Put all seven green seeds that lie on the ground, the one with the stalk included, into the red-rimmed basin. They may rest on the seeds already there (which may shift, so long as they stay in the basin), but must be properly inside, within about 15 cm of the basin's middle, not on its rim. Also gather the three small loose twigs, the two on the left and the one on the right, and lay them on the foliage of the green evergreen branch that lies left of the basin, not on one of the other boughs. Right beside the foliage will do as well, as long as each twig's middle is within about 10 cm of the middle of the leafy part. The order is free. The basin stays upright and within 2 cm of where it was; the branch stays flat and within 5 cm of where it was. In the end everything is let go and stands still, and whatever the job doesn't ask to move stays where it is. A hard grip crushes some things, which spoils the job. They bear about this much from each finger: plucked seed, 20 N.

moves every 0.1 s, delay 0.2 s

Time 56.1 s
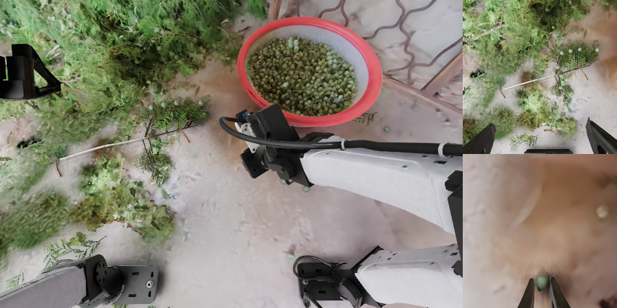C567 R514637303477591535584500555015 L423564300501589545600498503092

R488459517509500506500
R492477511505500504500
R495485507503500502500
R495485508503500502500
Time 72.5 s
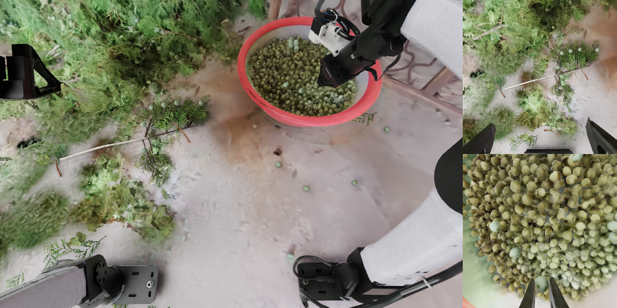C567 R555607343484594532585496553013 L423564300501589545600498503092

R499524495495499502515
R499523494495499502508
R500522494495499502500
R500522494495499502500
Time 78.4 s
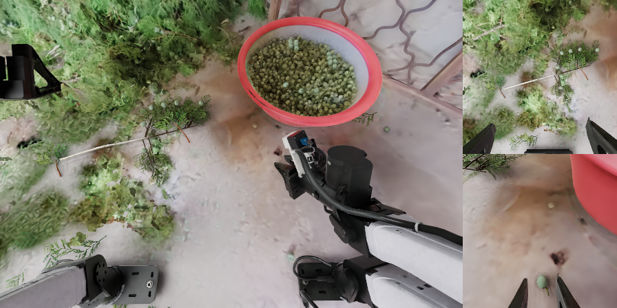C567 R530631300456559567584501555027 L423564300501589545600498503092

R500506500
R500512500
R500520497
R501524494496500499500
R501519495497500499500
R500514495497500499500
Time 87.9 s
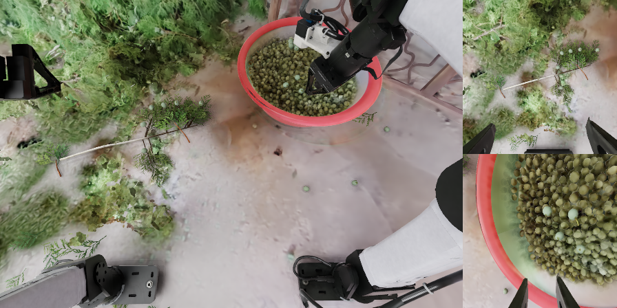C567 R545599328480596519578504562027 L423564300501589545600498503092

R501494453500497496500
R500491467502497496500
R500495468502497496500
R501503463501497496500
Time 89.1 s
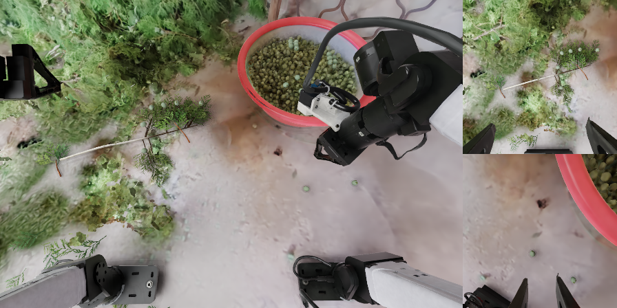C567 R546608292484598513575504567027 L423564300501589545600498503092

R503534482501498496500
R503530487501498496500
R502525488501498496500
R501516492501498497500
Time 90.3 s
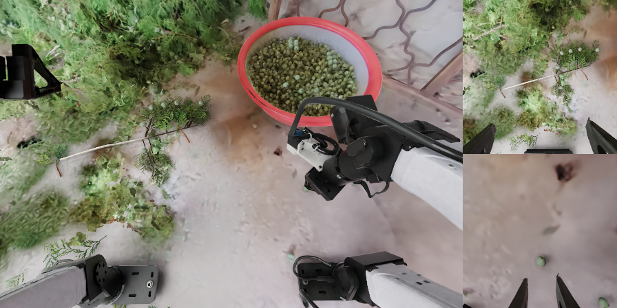C567 R546628284486599511573503569027 L423564300501589545600498503092

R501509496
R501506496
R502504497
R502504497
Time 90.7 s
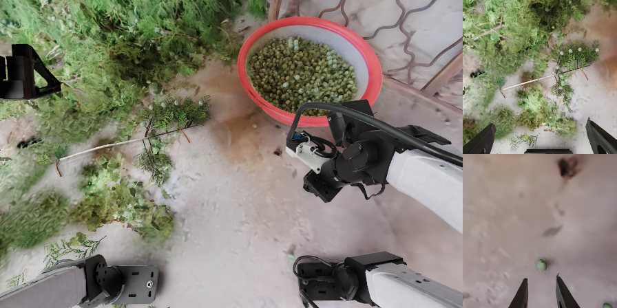C567 R546630284486599510572503569027 L423564300501589545600498503092

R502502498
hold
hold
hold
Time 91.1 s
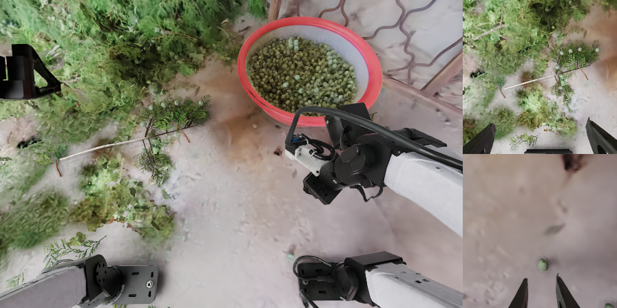C567 R547631283489599510572502570027 L423564300501589545600498503092

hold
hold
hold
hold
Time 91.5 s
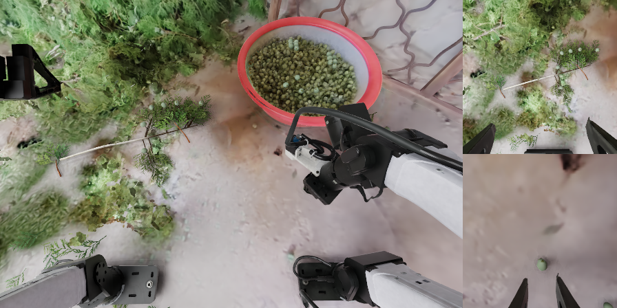C567 R547631283489599511572501570027 L423564300501589545600498503092

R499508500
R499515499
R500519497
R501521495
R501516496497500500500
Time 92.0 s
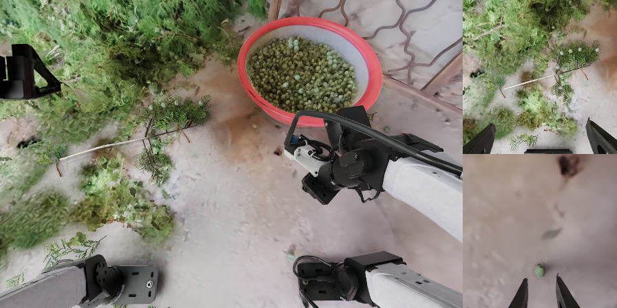C567 R547634284488598514571499570027 L423564300501589545600498503092

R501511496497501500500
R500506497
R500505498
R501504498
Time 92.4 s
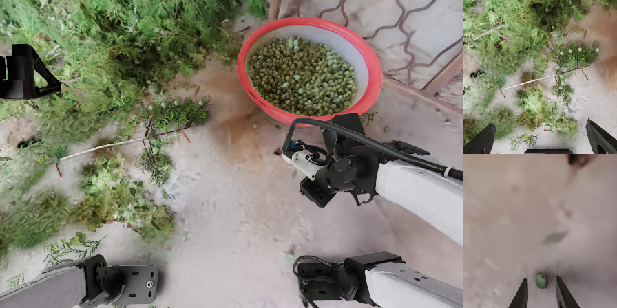C567 R547637284488598513571499570027 L423564300501589545600498503092

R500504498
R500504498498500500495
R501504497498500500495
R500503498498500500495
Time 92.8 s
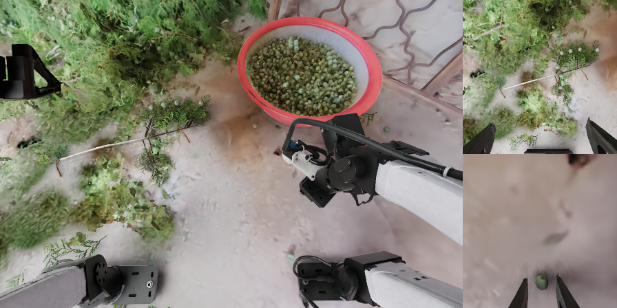C567 R547637283488599513572499570025 L423564300501589545600498503092

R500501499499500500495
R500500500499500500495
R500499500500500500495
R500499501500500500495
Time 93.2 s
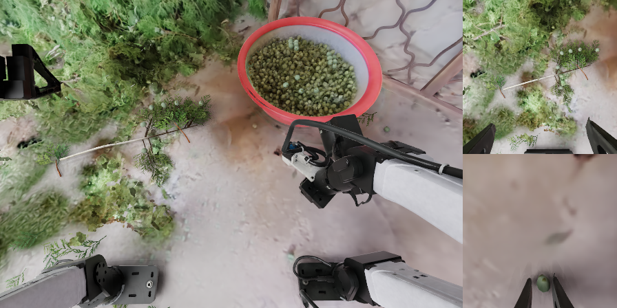C567 R547638283489599511572500570018 L423564300501589545600498503092

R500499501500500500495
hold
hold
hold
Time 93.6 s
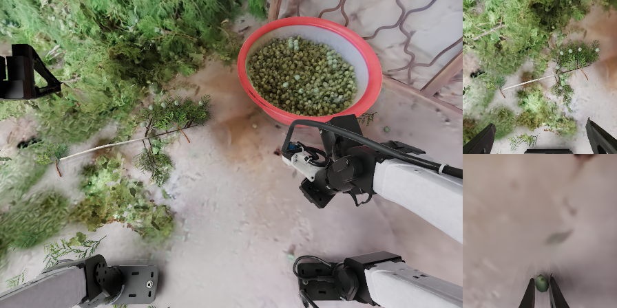C567 R547638283489599511572500570013 L423564300501589545600498503092

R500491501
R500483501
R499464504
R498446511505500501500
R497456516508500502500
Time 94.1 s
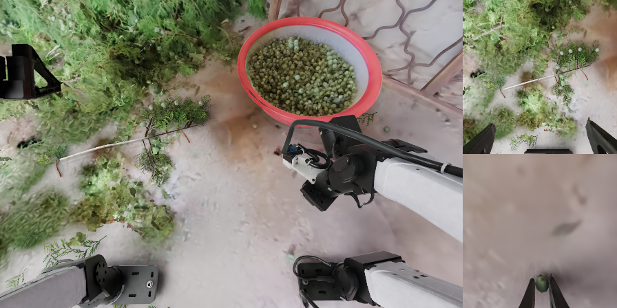C567 R547635279490599505572504570013 L423564300501589545600498503092

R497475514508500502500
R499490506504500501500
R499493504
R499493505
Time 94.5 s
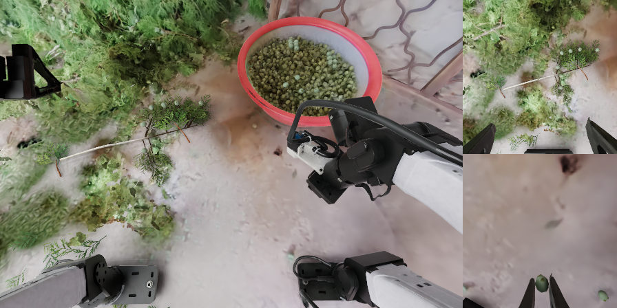C567 R547626282489599510572501570013 L423564300501589545600498503092

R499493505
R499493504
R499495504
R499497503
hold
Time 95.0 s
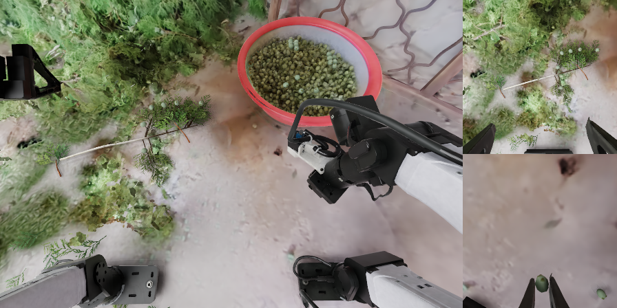C567 R547625283489599511572500570013 L423564300501589545600498503092

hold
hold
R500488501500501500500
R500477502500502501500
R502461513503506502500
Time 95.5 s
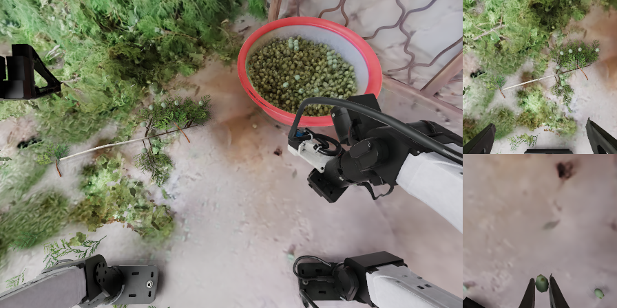C567 R547624283489599510572501570013 L423564300501589545600498503092

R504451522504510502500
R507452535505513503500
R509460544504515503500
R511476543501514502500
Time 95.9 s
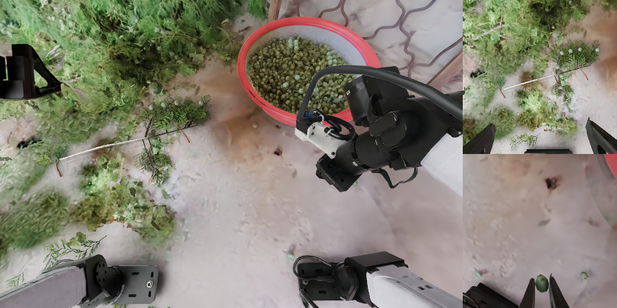C567 R548607289488598516576499565013 L423564300501589545600498503092

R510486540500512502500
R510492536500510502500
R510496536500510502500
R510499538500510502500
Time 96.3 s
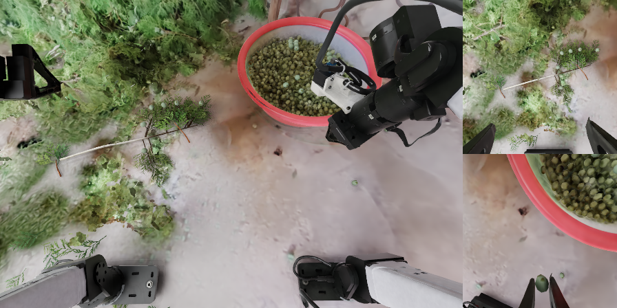C567 R551599304489597522584498555013 L423564300501589545600498503092

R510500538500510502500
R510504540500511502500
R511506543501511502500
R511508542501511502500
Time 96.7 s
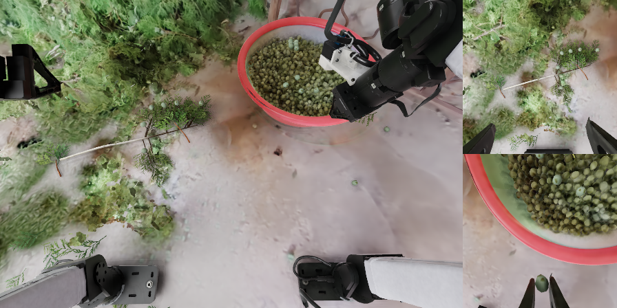C567 R554597316489597524589498546013 L423564300501589545600498503092

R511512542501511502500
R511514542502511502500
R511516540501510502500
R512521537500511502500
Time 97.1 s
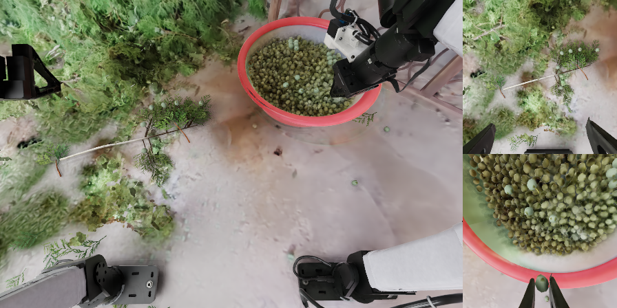C567 R557599332490595528593499536013 L423564300501589545600498503092

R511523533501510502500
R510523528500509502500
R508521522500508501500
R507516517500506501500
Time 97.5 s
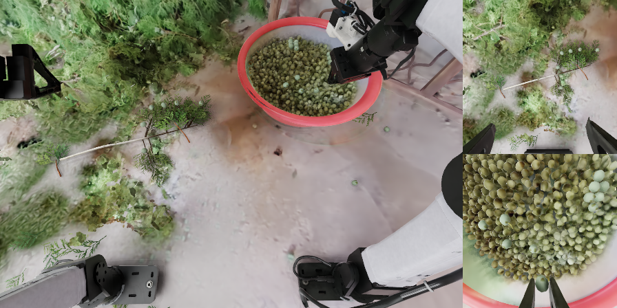C567 R560604341491595531596500529013 L423564300501589545600498503092

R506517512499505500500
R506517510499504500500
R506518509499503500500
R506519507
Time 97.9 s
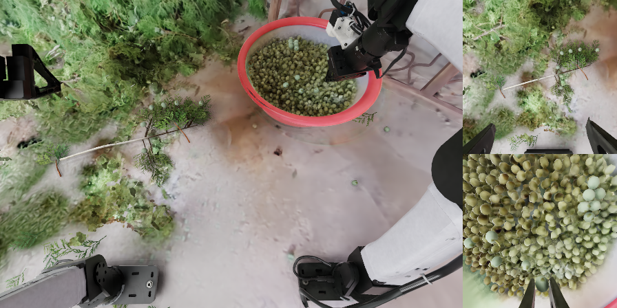C567 R560607346491594532597500526013 L423564300501589545600498503092

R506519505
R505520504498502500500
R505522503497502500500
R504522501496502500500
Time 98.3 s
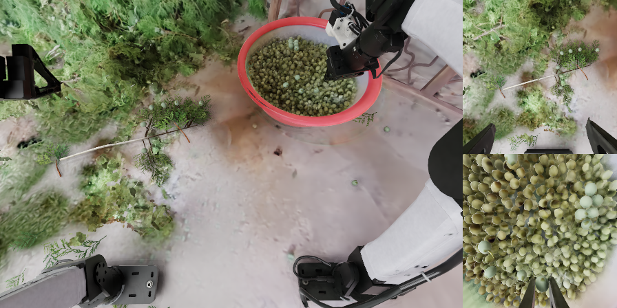C567 R561608348491594534597500525013 L423564300501589545600498503092

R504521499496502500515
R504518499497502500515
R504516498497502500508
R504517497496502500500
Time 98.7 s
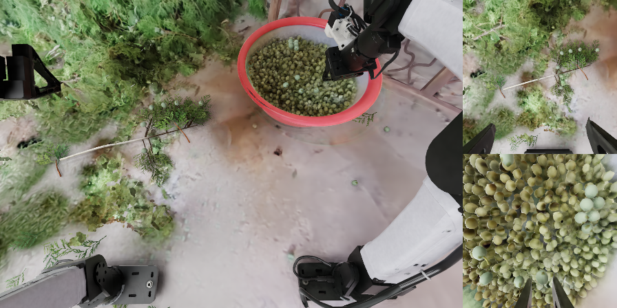C567 R561609349491594534597500525027 L423564300501589545600498503092

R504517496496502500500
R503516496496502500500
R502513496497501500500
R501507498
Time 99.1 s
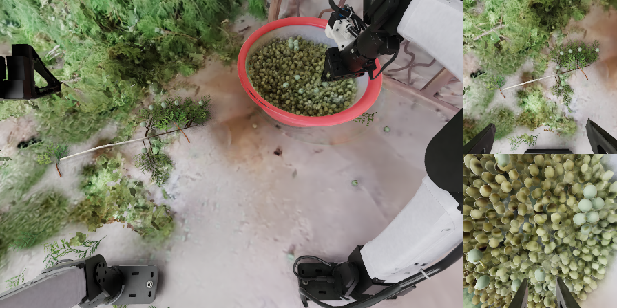C567 R562612349491594533597501524028 L423564300501589545600498503092

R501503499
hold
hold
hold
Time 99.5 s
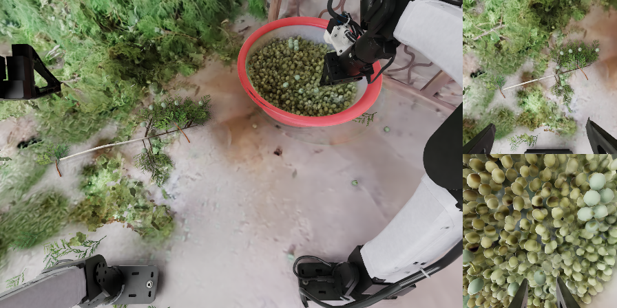C567 R562613348491595531597501523028 L423564300501589545600498503092

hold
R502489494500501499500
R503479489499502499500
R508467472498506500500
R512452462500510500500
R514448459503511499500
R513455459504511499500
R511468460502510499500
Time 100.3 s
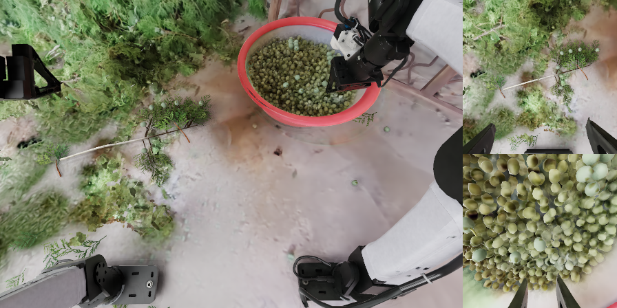C567 R565606337493596525599503515028 L423564300501589545600498503092

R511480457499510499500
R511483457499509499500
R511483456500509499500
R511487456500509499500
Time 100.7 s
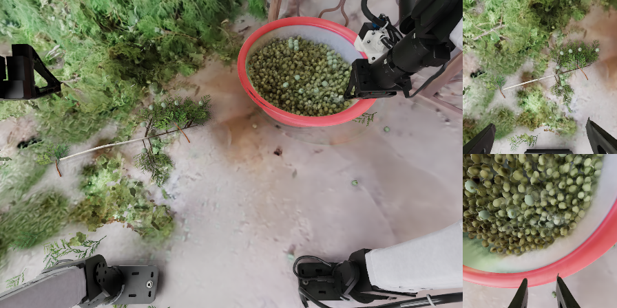C567 R569600321496597524600503504028 L423564300501589545600498503092

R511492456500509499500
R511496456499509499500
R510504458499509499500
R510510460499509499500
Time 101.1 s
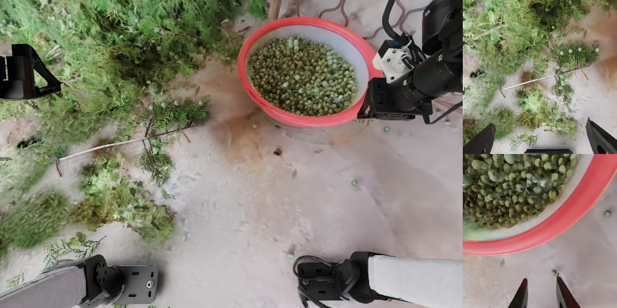C567 R572600309499598522600503495028 L423564300501589545600498503092

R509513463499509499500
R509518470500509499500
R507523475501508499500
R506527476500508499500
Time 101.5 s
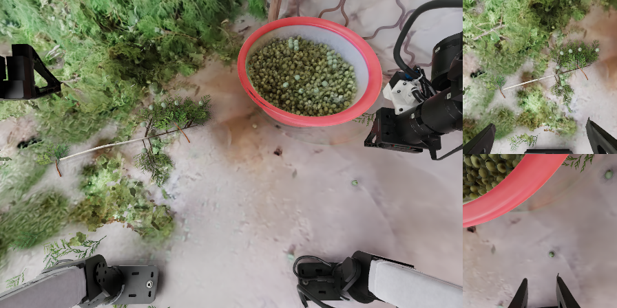C567 R575607296501598518599502484028 L423564300501589545600498503092

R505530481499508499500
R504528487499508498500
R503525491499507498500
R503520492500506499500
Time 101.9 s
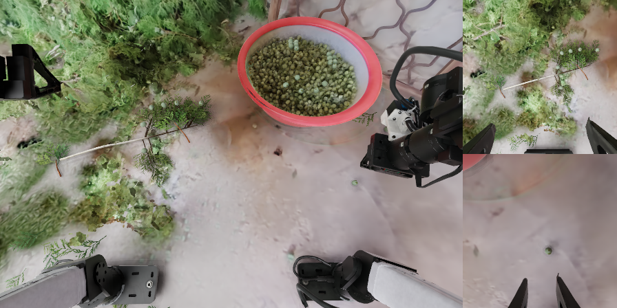C567 R577619290502599516597502476028 L423564300501589545600498503092

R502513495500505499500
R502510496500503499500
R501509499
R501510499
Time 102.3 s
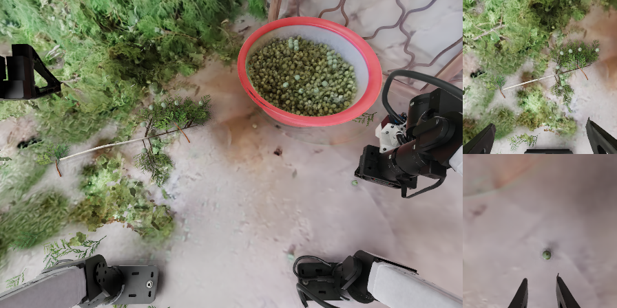C567 R577625288504599516596501471028 L423564300501589545600498503092

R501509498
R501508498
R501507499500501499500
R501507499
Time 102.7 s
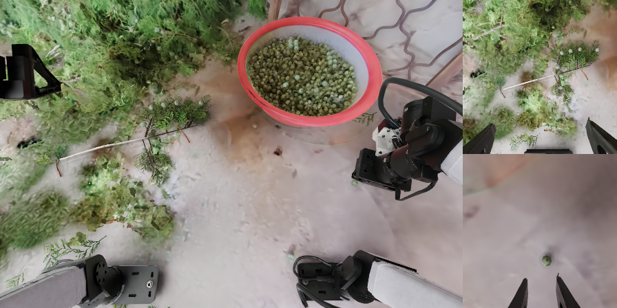C567 R577629288504599516596501470028 L423564300501589545600498503092

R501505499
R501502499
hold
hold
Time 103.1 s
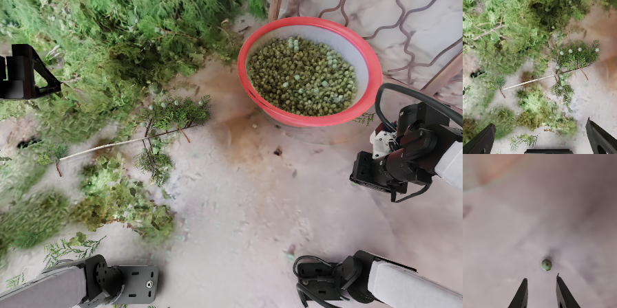C567 R577631287504599515595501470028 L423564300501589545600498503092

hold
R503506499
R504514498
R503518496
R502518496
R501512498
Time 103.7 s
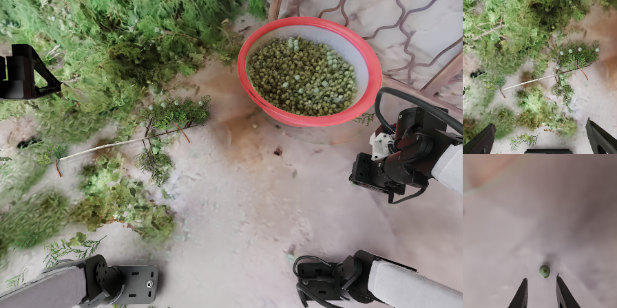C567 R578635287505599516595501468028 L423564300501589545600498503092

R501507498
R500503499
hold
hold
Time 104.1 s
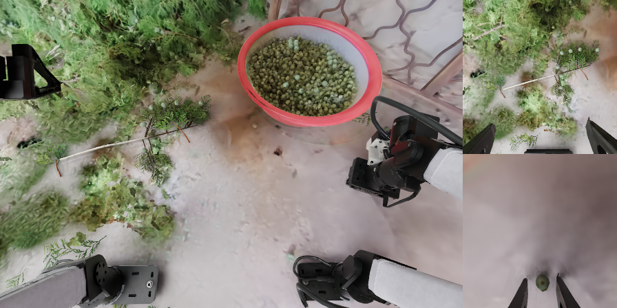C567 R579638287505599515595501468028 L423564300501589545600498503092

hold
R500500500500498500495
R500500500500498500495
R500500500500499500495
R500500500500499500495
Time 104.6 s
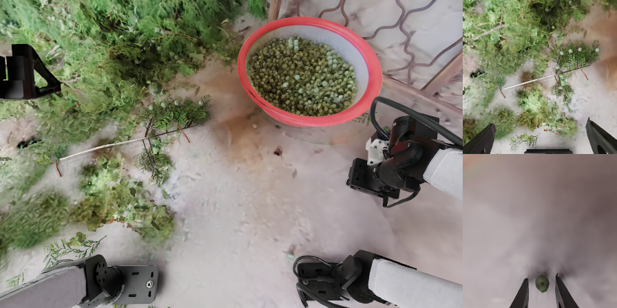C567 R579638287505599515595500469023 L423564300501589545600498503092

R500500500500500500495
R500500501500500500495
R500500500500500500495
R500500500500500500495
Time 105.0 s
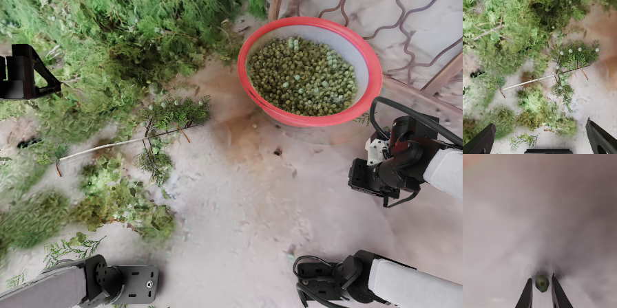C567 R579638287505599515595500470015 L423564300501589545600498503092

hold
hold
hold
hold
